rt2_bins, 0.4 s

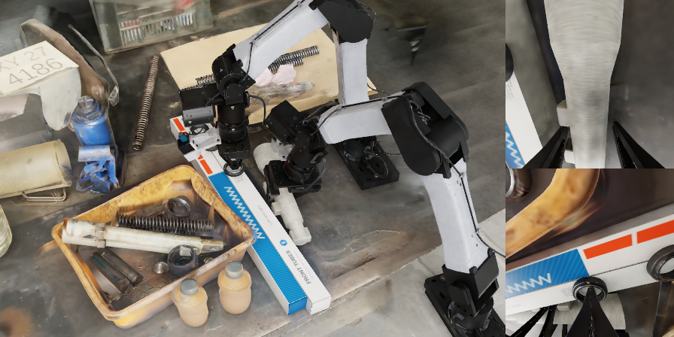R 287 -259 53, -2 0 -100, -20 -98 0, 0. L 206 -167 23, 18 -24 -95, -98 5 -20, 63. Camera 575 709 1058, -23 -67 -71, -95 33 0

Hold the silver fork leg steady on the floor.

0 128 128 128 128 128 128 190 130 131 128 127 127 130 213
